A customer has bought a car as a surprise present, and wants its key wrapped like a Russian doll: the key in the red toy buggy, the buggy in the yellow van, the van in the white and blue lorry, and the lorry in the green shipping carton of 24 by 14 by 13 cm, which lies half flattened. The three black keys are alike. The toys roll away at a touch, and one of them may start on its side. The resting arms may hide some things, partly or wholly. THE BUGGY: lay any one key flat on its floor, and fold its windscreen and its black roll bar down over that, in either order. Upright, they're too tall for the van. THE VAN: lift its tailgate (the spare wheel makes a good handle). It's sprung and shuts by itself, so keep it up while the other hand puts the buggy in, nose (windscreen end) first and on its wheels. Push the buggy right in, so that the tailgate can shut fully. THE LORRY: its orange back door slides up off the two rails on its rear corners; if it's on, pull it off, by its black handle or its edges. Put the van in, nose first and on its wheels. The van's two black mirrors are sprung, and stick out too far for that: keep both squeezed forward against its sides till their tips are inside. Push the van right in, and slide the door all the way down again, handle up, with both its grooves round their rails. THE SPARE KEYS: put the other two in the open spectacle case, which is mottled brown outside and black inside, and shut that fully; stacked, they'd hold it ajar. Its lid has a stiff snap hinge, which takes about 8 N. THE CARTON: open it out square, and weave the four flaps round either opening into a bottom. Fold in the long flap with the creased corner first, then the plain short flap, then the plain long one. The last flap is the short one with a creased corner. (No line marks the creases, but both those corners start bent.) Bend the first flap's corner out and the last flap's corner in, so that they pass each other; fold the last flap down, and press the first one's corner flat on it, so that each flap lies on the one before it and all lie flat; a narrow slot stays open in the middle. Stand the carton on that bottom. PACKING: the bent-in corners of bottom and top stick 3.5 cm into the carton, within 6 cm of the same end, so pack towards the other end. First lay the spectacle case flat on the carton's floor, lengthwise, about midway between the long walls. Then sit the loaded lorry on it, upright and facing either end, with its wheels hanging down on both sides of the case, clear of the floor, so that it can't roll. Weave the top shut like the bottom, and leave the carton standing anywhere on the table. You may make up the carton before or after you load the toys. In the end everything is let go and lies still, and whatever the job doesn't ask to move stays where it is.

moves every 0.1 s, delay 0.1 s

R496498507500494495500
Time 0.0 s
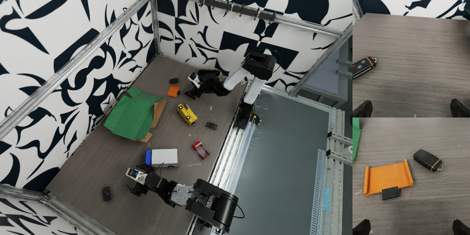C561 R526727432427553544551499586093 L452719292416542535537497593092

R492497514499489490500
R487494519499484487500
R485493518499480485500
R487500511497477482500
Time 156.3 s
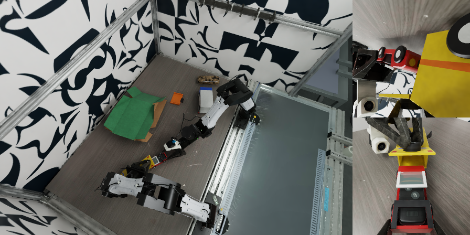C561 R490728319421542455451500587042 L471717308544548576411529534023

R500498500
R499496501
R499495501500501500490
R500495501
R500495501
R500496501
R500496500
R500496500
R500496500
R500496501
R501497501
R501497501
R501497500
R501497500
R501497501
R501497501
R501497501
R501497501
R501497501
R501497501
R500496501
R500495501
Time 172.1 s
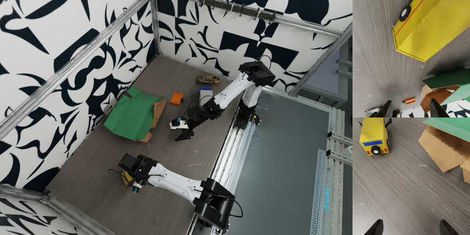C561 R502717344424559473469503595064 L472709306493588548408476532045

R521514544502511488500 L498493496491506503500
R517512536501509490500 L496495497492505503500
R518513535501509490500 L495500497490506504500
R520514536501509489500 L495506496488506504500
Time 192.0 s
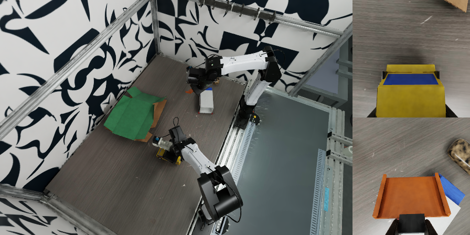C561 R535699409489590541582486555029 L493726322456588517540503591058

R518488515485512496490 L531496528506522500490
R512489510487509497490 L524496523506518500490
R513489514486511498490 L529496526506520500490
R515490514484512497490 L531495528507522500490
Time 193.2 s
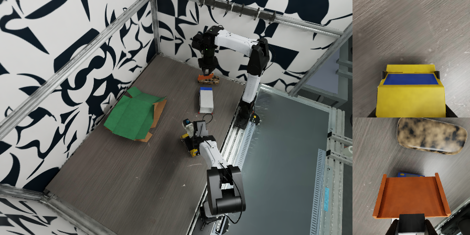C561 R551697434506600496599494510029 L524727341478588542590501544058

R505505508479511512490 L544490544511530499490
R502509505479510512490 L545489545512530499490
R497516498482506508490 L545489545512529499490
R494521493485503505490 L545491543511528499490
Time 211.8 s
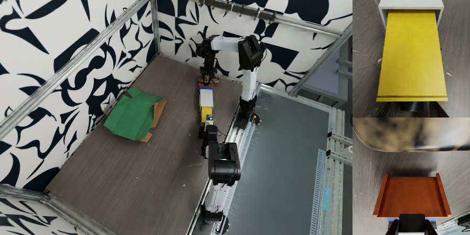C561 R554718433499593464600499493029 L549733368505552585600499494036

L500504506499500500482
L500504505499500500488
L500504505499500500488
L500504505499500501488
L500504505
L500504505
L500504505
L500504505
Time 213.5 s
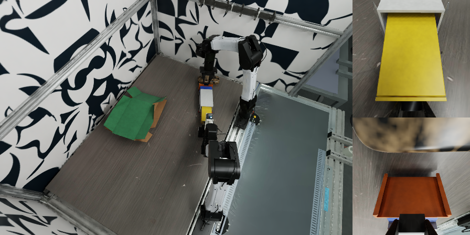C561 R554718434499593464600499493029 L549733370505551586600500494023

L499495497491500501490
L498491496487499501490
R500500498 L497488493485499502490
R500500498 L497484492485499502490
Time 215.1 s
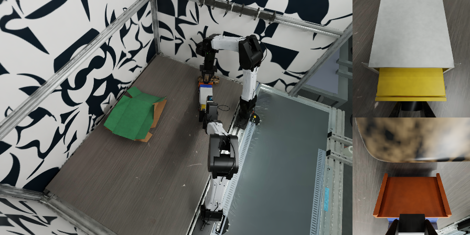C561 R553718436499595468600499493029 L550728387504568573600500494023

R501502492497500500490 L499500515
R501503494 L499500512
R501503495 L499500512
R501503496 L499500513
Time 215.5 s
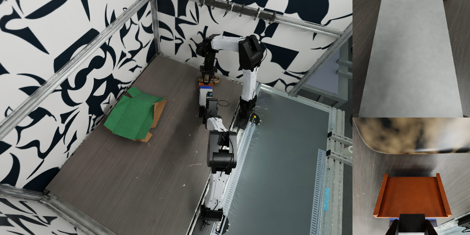C561 R553717434498594465600499493029 L550728393504568573600500494023

R501502494 L499500514
R501501491496500499490 L499500511
R501500488495500499490 L499500507
R501500485493500499490 L498500504
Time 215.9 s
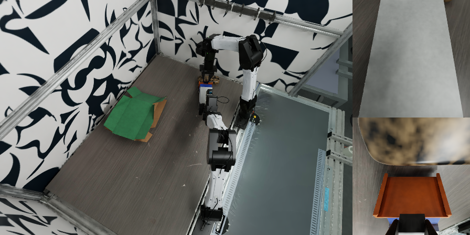C561 R553718437498595470600500493029 L551728397504569572600500494023

R501500484493500499490 L498500503
R501500484493500499490 L498500499
R501500484493500499490 L498500495
R501500484493500499490 L498501492
R501500484493500499490 L497501489
R501500484493500499490 L497501487
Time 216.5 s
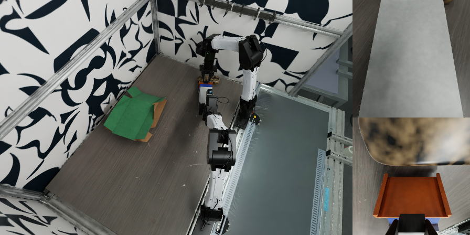C561 R553718437498595470600500493029 L551728397504568573600500494023

R501500486494500500490 L497501485
R502500488495500499490 L497501485
R502500491496500499490 L497500486
R502500493497500499490 L497500489
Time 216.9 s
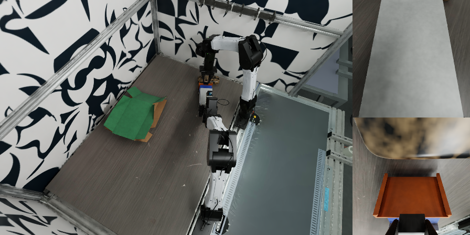C561 R553718435498594467600500493029 L550728395504568573600500495023

R502500495 L497500491
R502500496 L498501492
R502500496 L498500492
R502500496 L498501492
R502500497 L497501492
R502500497 L498500492
R502500497 L497501492
R502500497 L498500492499499501514
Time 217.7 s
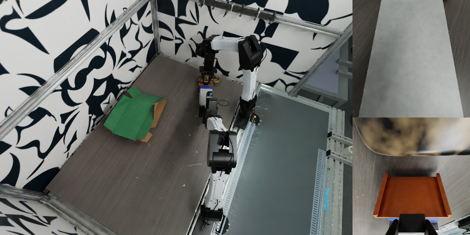C561 R553718434498594466600500493029 L550728394504568573600500494023

R502500497 L498501493499499501513
R502500498 L498500493499499501510
R502500502 L499493498
R502500505 L499491501503500500500
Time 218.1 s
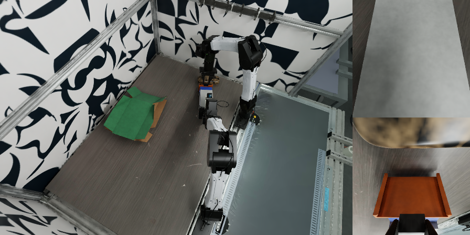C561 R553718432498593463600499493029 L550730391503571570600501495035

R502500505 L499490502504500500500
R503489511 L499490493504500500500
R504477517503501500490 L498490484504499499500
R503463519507501503490 L497487475505499499500
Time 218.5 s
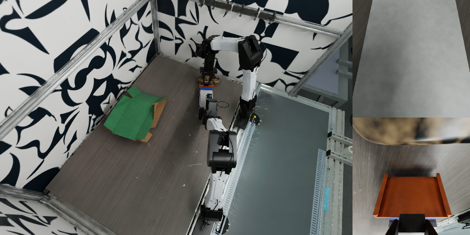C561 R554716431499592461600498493029 L550732390503572569600501495035

R500458523513500507490 L497480471505499499500
R500461525517499509490 L497480472504500499500
R498458522521499510490 L497475471506500499500
R496457517521499511490 L497472467507500499500
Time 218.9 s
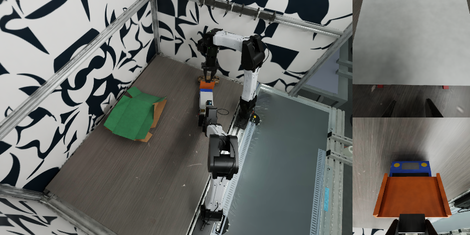C561 R554705429497591460600500492029 L549733379503573568600501495035

R497464514519499509490 L497474470507499499500
R497474501515500505490 L498474471507499499500
R497484487511500501490 L497476470507500499500
R497490482508500499490 L497479468506500499500
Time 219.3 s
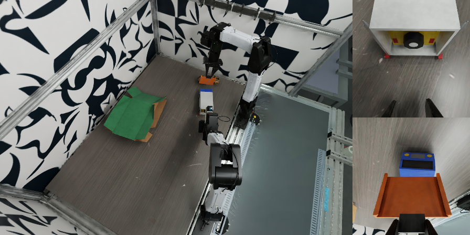C561 R553695427489594468599509494029 L548730368503572569600501495035

R499494477506501498490 L498479468506500499500
R499496477506503497490 L498479469506500499500
R499497475505503497490 L498481467505500499500
R498496474505503497490 L499484478505500499500
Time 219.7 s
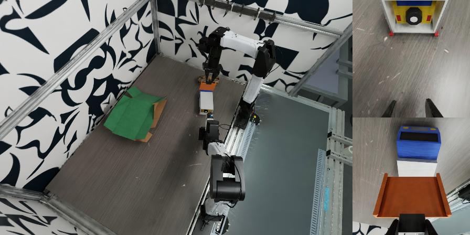C561 R552694413493593465600506496029 L547728357503572570600501495035

R498496474505504498490 L499486490505500499500
R498497474505504498490 L500490497504500499500
R497497477505505498490 L500491498504500500500
R495497482505505499490 L500491498503500500500
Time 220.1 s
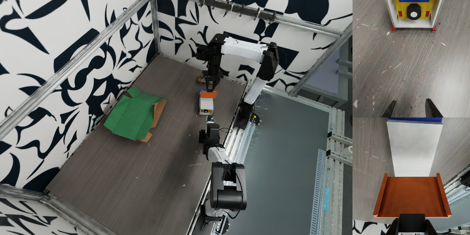C561 R552693399498592462600501497029 L547726353503571570600501495035

R494498488506505500490 L500491498503500500500
R494499493506504501490 L500491498503500499500
R494499498507504502490 L500491498503500499500
R493499502507504503490 L500491498503500499500
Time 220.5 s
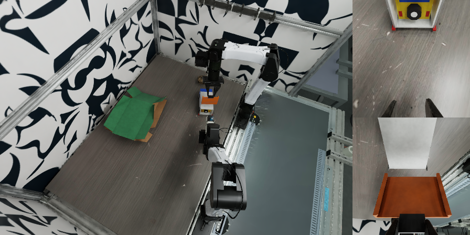C561 R552693390501591459600497496029 L547726353503571571600501495035

R492501505508503504490 L500491498503500499500
R491503507508502504490 L500491498503500499500
R490505509508502505490 L500492498503500500500
R488504512509502506490 L500494498
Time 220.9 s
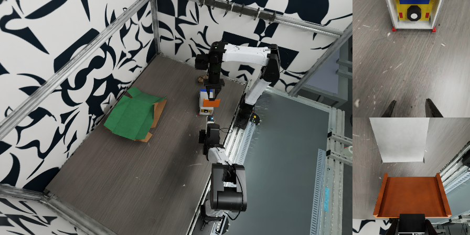C561 R553693386504590457600493495029 L547725353503570571600501495035

R487504512509501507490 L500497500
R485504511509501508490
R484504513509501509490
R483503515510501510490
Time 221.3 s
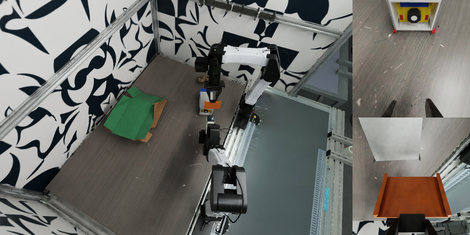C561 R554694384507590456599490495029 L547725353503569572600501495035

R481502518510501511490
R480502518510501511490
R480502518510501511490
R480502519510501511490
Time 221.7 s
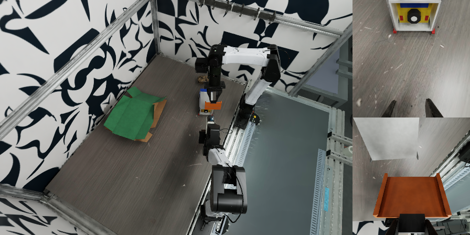C561 R555695383507589456599489494029 L547724353503569572600501495035

R480502519510500511490
R480502519510500511490
R480502519510500511490
R480502519511500511490
R480502519511500511490
R480502518510500511490
R480502518510500511490
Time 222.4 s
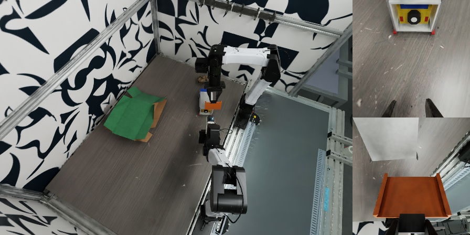C561 R555695383508590456599489494029 L547724353503569573600501495035

R480502518510500511490
R480502518510500511490
R480502518510500511490
R480502518510500511490
R481501516509500511490
R483501513507500509490
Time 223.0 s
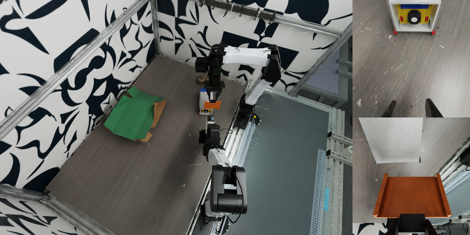C561 R554695384505591459599492494029 L547724353503569573600501495035

R485500509504500507490
R487500507503500506490
R488499505502500506490
R488499505502500505490
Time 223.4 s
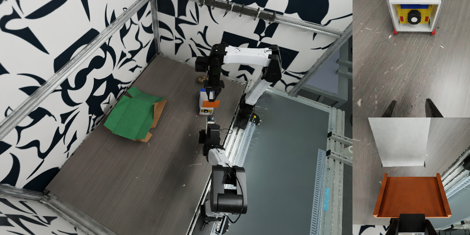C561 R553695386503592462600494494029 L547724353503569573600501495035

R488499505502500505490
R488499505502500505490
R489499505502500505490
R489499505502500505490
R489499505502500505490
R489499505502500505490
R489499505502500505490
R490499504502500505490
R492500503501500503490
R495501502
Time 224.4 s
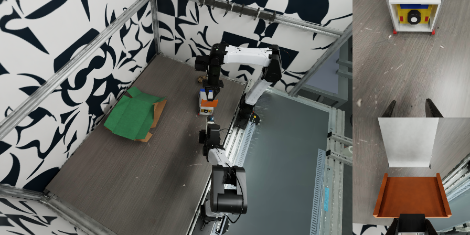C561 R551695386500593463600498494029 L547724353503569573600501495035

R497500502
R498501501
R498501501
R498501501
R498501501
R498504500500501500490
R498507499
R498510498500502500490
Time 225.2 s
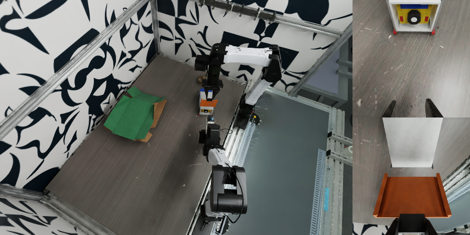C561 R550695387499593464600499494029 L547724353503569573600501495035

R500509498
R502508498
R502504499
R502504499
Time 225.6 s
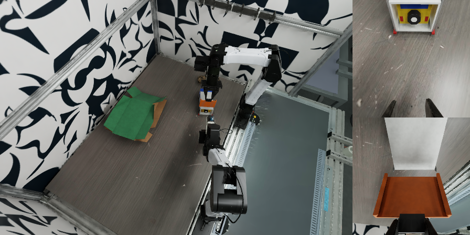C561 R549696387498593464600500493029 L547724353503569573600501495035

R503504498
R503504498
R503504498
R503504498
R503504498
R503503498
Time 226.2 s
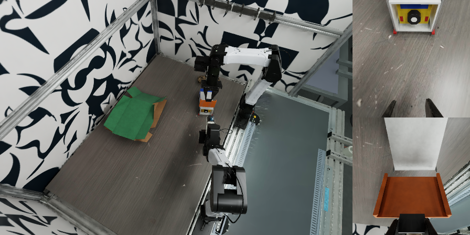C561 R549697387498593464600500492029 L547724353503569573600501495035

R501502499
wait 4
R502500497
R503499495500498500490
R503499495
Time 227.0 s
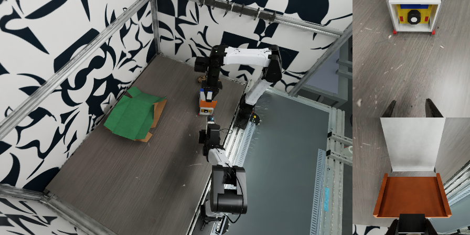C561 R550697387498593464600499492029 L547724353503569573600501495035

R502499497
R502500499
hold
hold
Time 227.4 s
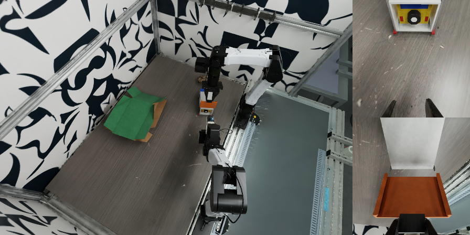C561 R550697386498593464600499493029 L547724353503569573600501495035

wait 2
R501503499
R501505499
R500506499
R498507500
R497507500
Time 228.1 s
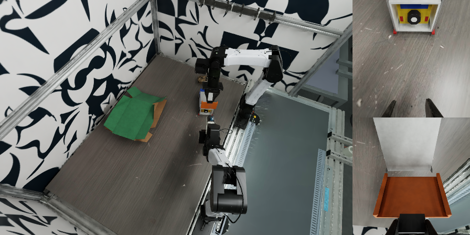C561 R551699385500593463600498493029 L547724353503569573600501495035

R497507500
R497508500
R497511500
R496512501
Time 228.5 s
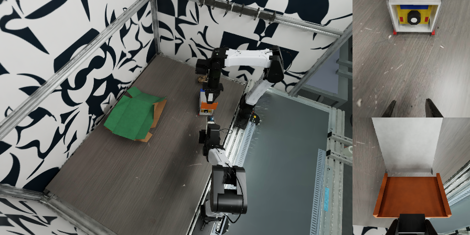C561 R552699385498593463600499493029 L547724353503569573600501495035

R500500500500500500490
R500500500500500500490
hold
hold
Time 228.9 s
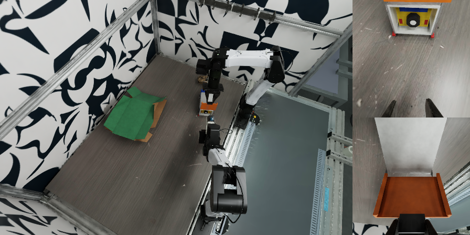C561 R551700384497592462600500493029 L547724353503569573600501495035

R500497501
R500492501
R499492501501501500490
R497491500501502500490
R495492500501504500490
R494492499502504500490
R495495500501504500490
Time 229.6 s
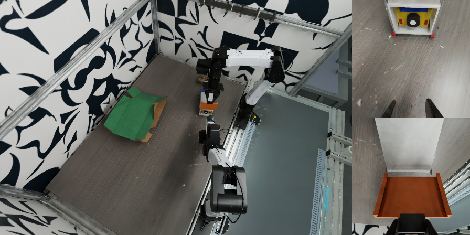C561 R551699384497593463600500491029 L547724353503569573600501495035

R496497500
R497499501
R497501501
R497501501
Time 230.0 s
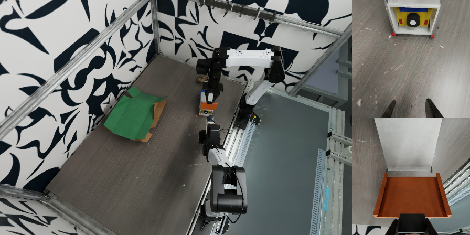C561 R551698384497593463599499489029 L547724353503569573600501495035

R497501501
R497500501
R497500501
R498500501
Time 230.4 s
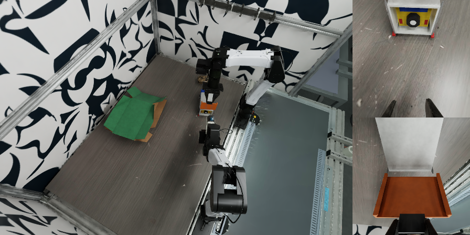C561 R551698384496593463599500489029 L547724353503569573600501495035

R498500501
R498500501
R498500501
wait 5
R498501500
R498501500
R498503499
R499504499
R499505499
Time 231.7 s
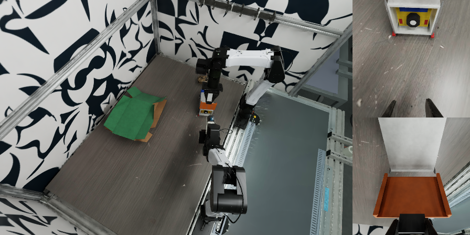C561 R550698384495593464599501488029 L547724353503569573600501495035

R500507499
R501507499
R501508499
R501507499
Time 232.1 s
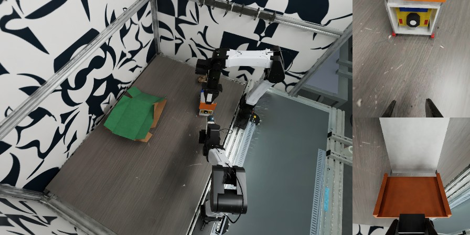C561 R550699384495593464599501488029 L547724353503569573600501495035

R501507499
R501507499
R501508499
R500506499
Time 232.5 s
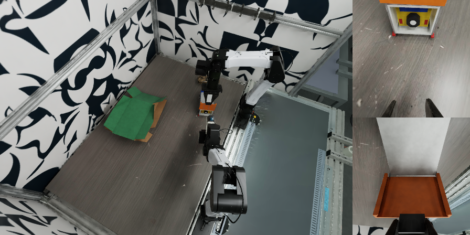C561 R550701384495593464599501488029 L547724353503569573600501495035

R500505499
R500503499
R500503499
R500503499
R500503499
R500503499
R500503499
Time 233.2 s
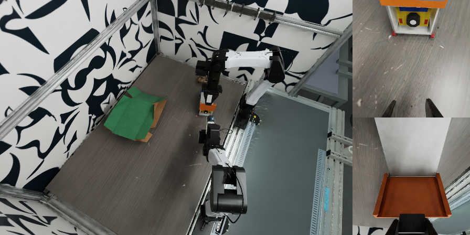C561 R550701384495593464599500488029 L547724353503569573600501495035

R500503499
hold
hold
hold
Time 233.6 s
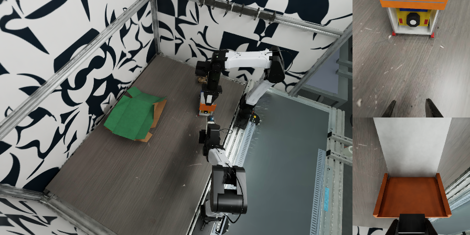C561 R550702384496593464599500488029 L547724353503569573600501495035

hold
R500504500
R500506500
R499507500
R500507500
R500508500
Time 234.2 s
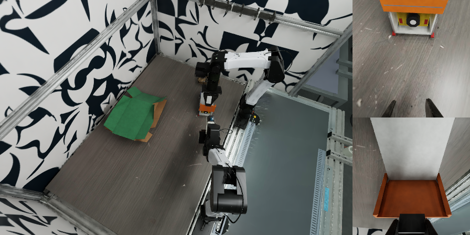C561 R550704384496593464599500488029 L547724353503569573600501495035

R500507500
R499507500
R499507500
R500507500
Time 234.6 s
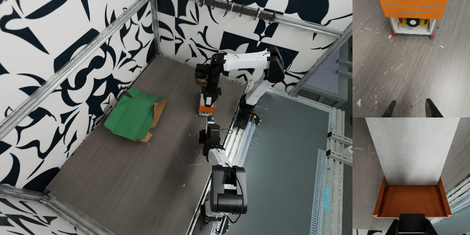C561 R550706384496593464599500488029 L547724353503569573600501495035

R500508500
R500508500
R499507500
R499507500
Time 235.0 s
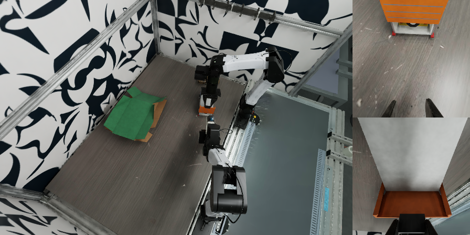C561 R550709384496593464599500488029 L547724353503569573600501495035

R499507499
R500507499
R500508499
R500509500
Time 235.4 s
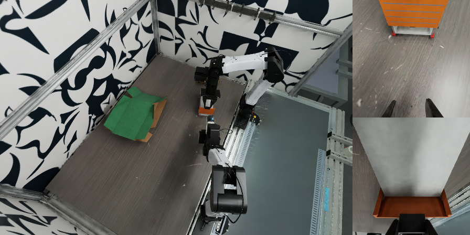C561 R550711384496593464599500488029 L547724353503569573600501495035

R499508500
R499508500
R499509501
R499509501
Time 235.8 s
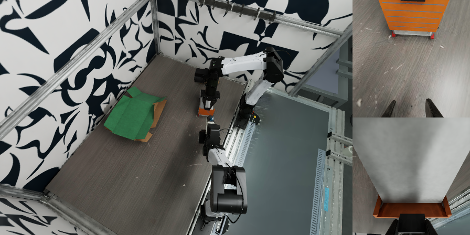C561 R550713384496593463599500488029 L547724353503569573600501495035

R499509501
R499510501
R499509501
R499507502
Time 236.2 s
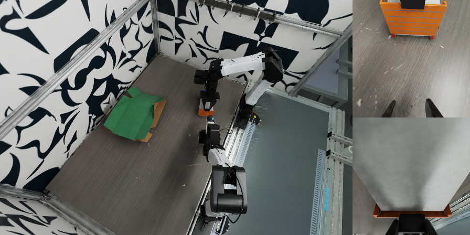C561 R550716383496593463599500488029 L547724353503569573600501495035

R500504502
R500502502
R500502502
R500501502
